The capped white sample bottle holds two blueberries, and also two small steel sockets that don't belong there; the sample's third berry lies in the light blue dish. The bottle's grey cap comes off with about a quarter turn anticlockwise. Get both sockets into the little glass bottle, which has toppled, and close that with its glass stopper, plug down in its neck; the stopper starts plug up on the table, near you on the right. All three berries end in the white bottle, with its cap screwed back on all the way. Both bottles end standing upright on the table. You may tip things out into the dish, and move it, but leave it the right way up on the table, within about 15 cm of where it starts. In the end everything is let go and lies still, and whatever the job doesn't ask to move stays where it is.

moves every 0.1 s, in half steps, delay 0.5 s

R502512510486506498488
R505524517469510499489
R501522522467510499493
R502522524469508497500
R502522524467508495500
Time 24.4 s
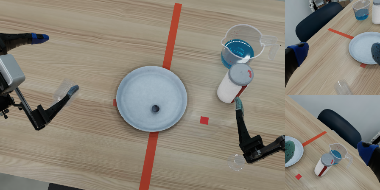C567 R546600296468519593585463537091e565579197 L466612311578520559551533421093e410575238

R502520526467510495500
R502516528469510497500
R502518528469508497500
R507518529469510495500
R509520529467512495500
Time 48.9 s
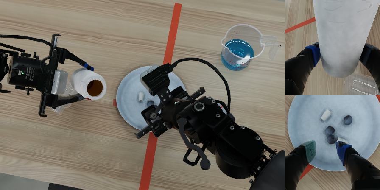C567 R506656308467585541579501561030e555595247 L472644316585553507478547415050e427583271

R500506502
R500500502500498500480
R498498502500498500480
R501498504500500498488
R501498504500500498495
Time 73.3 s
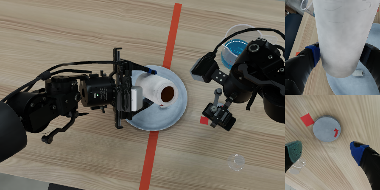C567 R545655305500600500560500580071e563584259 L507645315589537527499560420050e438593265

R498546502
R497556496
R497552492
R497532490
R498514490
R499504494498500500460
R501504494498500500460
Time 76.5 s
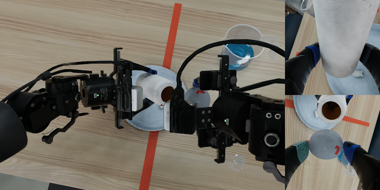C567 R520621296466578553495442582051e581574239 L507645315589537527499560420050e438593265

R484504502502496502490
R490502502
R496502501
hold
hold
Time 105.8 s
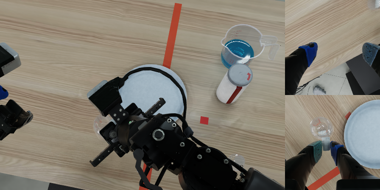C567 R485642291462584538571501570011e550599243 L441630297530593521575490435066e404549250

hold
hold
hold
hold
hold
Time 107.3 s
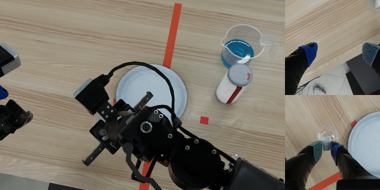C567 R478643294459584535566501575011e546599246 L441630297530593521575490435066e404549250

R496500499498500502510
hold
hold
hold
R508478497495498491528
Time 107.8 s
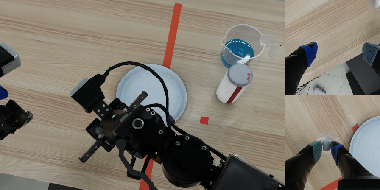C567 R478645294460585534566501575022e544599247 L441630297530593521575490435066e404549250

R516452496489496483528
R536456495489494483517
R558480493492496485500
R575504486489498483500
R581510486487498482500
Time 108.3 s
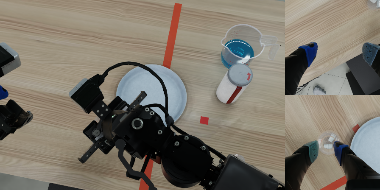C567 R480644292464588530565500576040e545598248 L441630297530593521575490435066e404549250

R579508486487496482500
R577506488489496481500
R579506488489498481500
R579508486489498481500
R579508486489498481500
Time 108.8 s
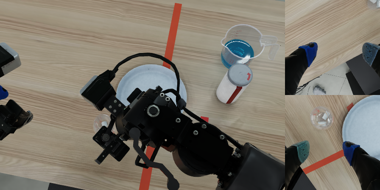C567 R493641289475595519561500579049e551596250 L441630297530593521575490435066e404549250

R578508484489498481500e547468505
R579506486489498481500e548466507
R581506488491496481500
R579506486489496481500
R580508480487496480500
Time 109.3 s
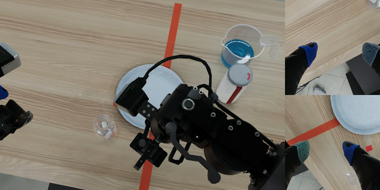C567 R511643285489599508559499581049e560592249 L441630297530593521575490435066e404549250

R578508482487496482500
R578508482487498482500
R578508482489498481500
R568508483489498483500
R550506486492500487500
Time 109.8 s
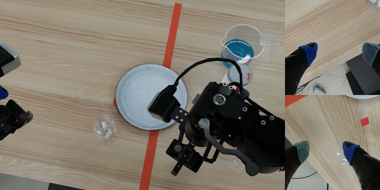C567 R527644281502600500555499583049e568587248 L441630297530593521575490435066e404549250

R537512490492500489500
R531516491492498489500e501494508
R527518494492498489500e499496508
R520514497495498491500
R516512498497498494500
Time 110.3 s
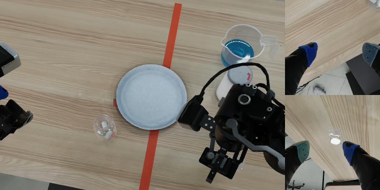C567 R543647277516598491553499585049e572583246 L441630297530593521575490435066e404549250

R510510498497498496500
R512510498497500496500
R512510496497500494500
R510510498497498494500
R504506497
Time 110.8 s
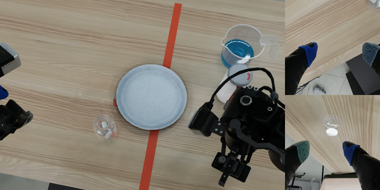C567 R549650275523596486552500585049e573582247 L441630297530593521575490435066e404549250

hold
hold
hold
R506526501
R510548502
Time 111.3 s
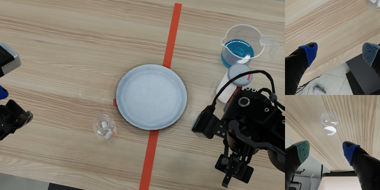C567 R551652275526595484552500586049e572583247 L441630297530593521575490435066e404549250

R510554497
R503552491
R499532492e482522491
R497512492e488516488
R495504495498502502460
R499502496498502500460
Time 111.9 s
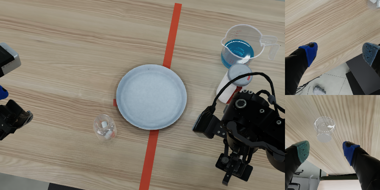C567 R553660276527595485551499586049e570585247 L441630297530593521575490435066e404549250

R499502496498502500472
R499502496498500500485
R501502496500500500486
R499502496500500500486
R499484496506498513490
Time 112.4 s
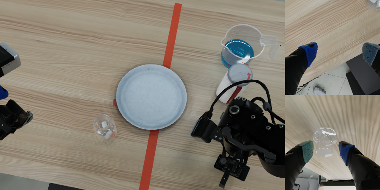C567 R553662276526595484551500586024e568587247 L441630297530593521575490435066e404549250

R499466496514498528490
R504456497519498531490
R506456497521498529490
R493462497519496531490
R488466498519496531490
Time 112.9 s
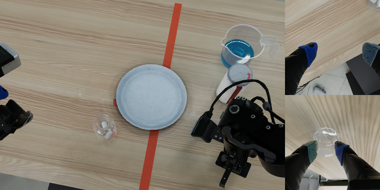C567 R551661276521597488549500587024e571585244 L441630297530593521575490435066e404549250

R480470499519496531490
R476472500519496531490
R471474498517496532490
R470476501519496531490
R466478501519496531490
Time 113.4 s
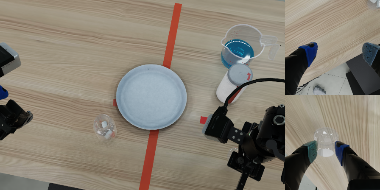C567 R549652277495600504547499588024e579577236 L441630297530593521575490435066e404549250

R466478501519496531490
R464478504519496531490
R464478504519496531490
R466480503517496530490 L530492497498496490500
R468482503517496530490 L560484493497494478500
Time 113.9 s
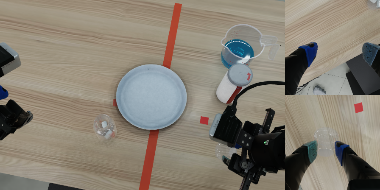C567 R540646278465591520544497590024e583571230 L441630297530593521575490435066e404549250

R482490503511500519490 L553486492497496480500
R484492500509500517490 L556486493497496478500
R476486502513498520490 L568482494496494474500
R474486502514498522490 L574480495498494472500
R470486503512496524490 L573478491497494470500
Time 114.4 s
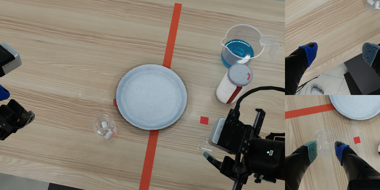C567 R529639280439573532540493591024e584570228 L445629296535592520576485437066e404550251

R466484503514496528490 L575476486497492466500
R474488502511498521490 L555484488496494474500
R472488500512498523490 L550488480494494473500
R466482503517496530490 L554486471493492467500
R460480504519496533490 L559492450486490460500
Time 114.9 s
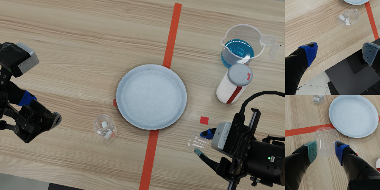C567 R523635281426554539540490591024e583572227 L462624294554582520574465442066e404552251

R458482504517496534490 L559498434481488454500
R456480503517496534490 L559496434480486448500
R458480504519496533490e466544501 L553498439481486452500e513554441
R474488502511498521490e475530498 L531502463486490472500
R479490505509500519490 L527500480492492477500
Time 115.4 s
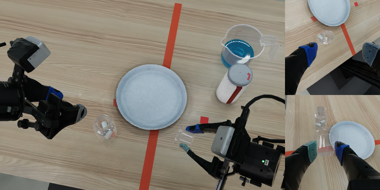C567 R515630283414529542539485591024e579578228 L473619292571567523566449445066e405558247

R476484504512498523490 L529498490496492474500
R475486506512498523490 L531496491496492474500
R479488505511500519490 L528500498495492481500e524546470
R485488506508500513490 L523500507497494482500e526546474
R486490504508498511490 L522500509500494484500
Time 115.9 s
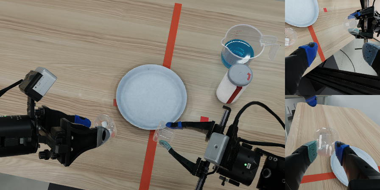C567 R507626283409504541539483590024e573586229 L483618283586545523550426455066e407568238

R488490504508498511490 L518500509500494486500
R488492504506500511490 L519498507500496488500
R486492504505500509490 L519500507498496488500
R488492504505498507490 L517498507500498488500
R494494503505498505490 L511498504501500494500e517520489
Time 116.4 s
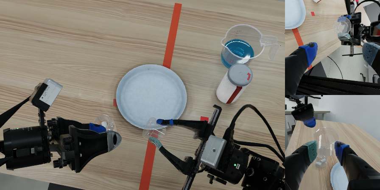C567 R503623284409490539541482590024e569590231 L488618281591534526542418461066e411575234

R500496502 L505498503e513514490
L503496506
hold
hold
hold
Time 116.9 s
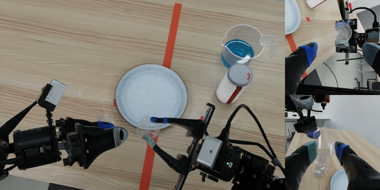C567 R501622284409483538541481589024e567592232 L492619282593527526535414462066e414579232

hold
hold
hold
L527504504
L552510510
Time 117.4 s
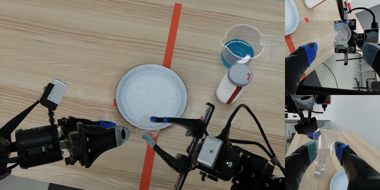C567 R501622284409482538541481589024e566592233 L492618283593526527535414462066e415581231

L561504517
L556502522
L533498517e534530499
L515496508e521516493
L503496506502498498460
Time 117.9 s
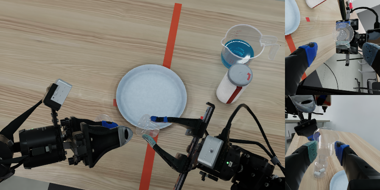C567 R501622284409482538541481589024e566592233 L497620283592528527536415463066e418584231

L500500502500498498460
L500502500500498500473
L500500500500500500488
L500500500500500500489
L500500500500500500489
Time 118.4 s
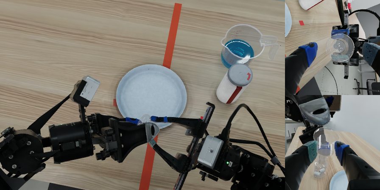C567 R501622284409482538541481589024e566592233 L503621285593526527535415462045e424590232

R500502500500502500523
R500502500500502500523
R498502500500500500517
hold
hold
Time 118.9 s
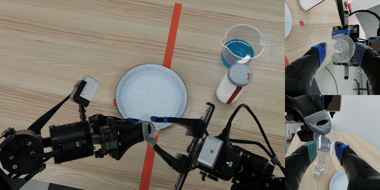C567 R501622284409482538541480589027e566592233 L503621285593526527535415462037e424590231

hold
hold
R525512492489508494500
R548526484480516487500
R568532479473520480500
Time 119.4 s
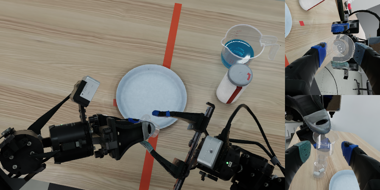C567 R501622285409482538541480589045e567591231 L503621285593526527535415462037e424590231

R574524482473522480500
R579510490473522480500 L486508502506500513490e504500485
R580504494473520480500 L472516502510500529490e496492484
R550500494484512486500 L480508499507500519490
R549500492484512486500 L481508493507502519490
R562500495476516486500 L467518499511502531490
R552502494484512486500 L475512498507502521490
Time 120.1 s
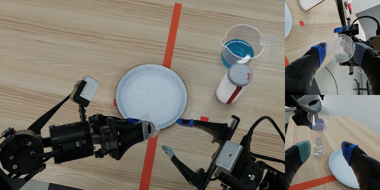C567 R517627283417505556555492583045e575583225 L501622286591532528541418459037e423589231

R552500494484512486500 L475512498507502521490
R562500495476516486500 L469518499511502531490
R550500494484510486500 L478510499508502523490
R519502495495502493500 L475510498508504523490
R499504494 L467516499511502531490
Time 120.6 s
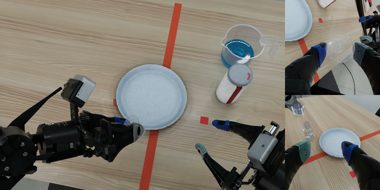C567 R530626283426522563565498576045e582572221 L496625286583546530555430454037e421587229

R499504496 L462520500514502536490
R499504496 L463518498514504536490
R499504496 L463520498512504537490
R499502496 L463518498511504535490
R499502496 L479512495507504521490
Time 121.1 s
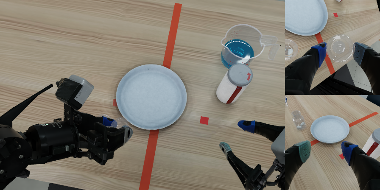C567 R537626283431531566569500572045e585566220 L490629286572560534568448449037e419585230

R499502496 L481510495507502519490
L477512495507502521490
L479512495505502521490
L487508496502502514490
L492504499503502510490
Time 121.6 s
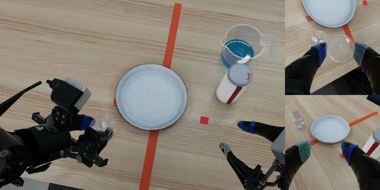C567 R537626283431531566569500572045e585566220 L481633287553574541579475444037e416582230

L488504502506502511490
L486506500506502515490
L486506498504502516490
L488506500504502514490
L490502503505500509490
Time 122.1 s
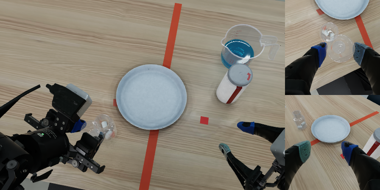C567 R537626282431532565569501572045e585566220 L476635287542579544581490442037e416581230

L496498503
hold
hold
hold
hold
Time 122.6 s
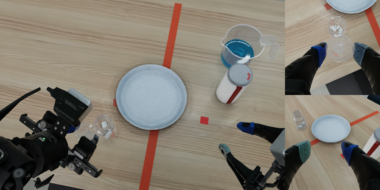C567 R537626282431532565569501572045e585566220 L473637287533582547581500442037e416581230

L515506518498500500490
L530514536
L538512549
L540508548501500496490
L525502531
L515502520
L510510511
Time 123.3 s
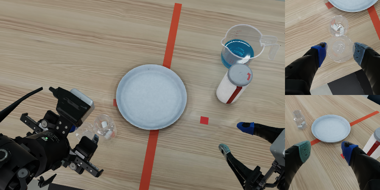C567 R537626282431532565569501572045e585566220 L475639290532583545581501442037e418584232

L507516505
L505516505
L505518503
L502520502
L504516501
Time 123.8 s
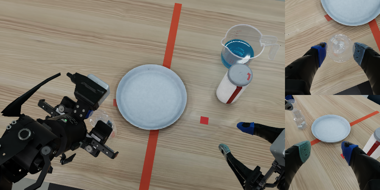C567 R537626282431532565569501572045e585566220 L479642294532583545581500442037e423590236

L505514503
L505514503
L504514501
L504512501
L504510499
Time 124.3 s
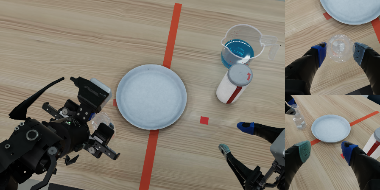C567 R537626282431532565569501572045e585566220 L479646295532583545581500442037e424591236

L502508498
L499508496
L499508496
L499508496
L499508494
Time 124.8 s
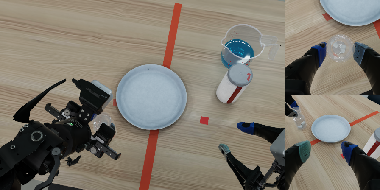C567 R537626282431532565569501572045e585566220 L480647296533582547581500442037e425592236

L499508494
L499508496
L499508496
L499508494
L499508494498500502529
L499508494498500502529
L501506496498500500520
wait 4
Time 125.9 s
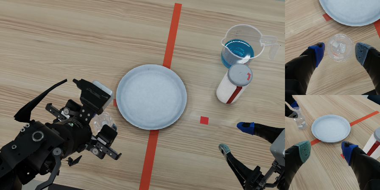C567 R537626282431532565569501572045e585566220 L480648295533582546581501441062e425592236

L493468495
L486434490
L459410498
L428410507
L409412514
L407416512499504506500
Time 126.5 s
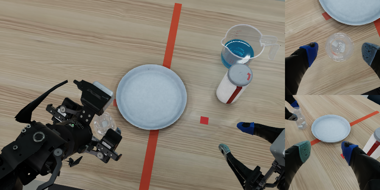C567 R537626282431532565569501572045e585566220 L480647294533583545581499441064e423590236

L440454503499504508500
L477490493499506508500
L500508486494504503500
L501502494
hold
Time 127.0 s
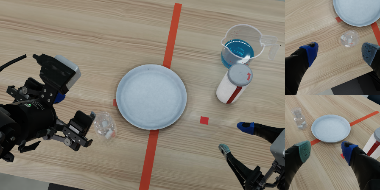C567 R537626282431532565569501572045e585566220 L464622299533581548582500443064e412578236

hold
hold
hold
hold
hold
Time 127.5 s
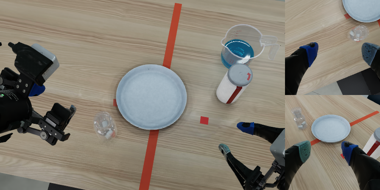C567 R537626282431532565569501572045e585566220 L462622297532583546582500442064e409571236

hold
hold
hold
hold
hold
hold
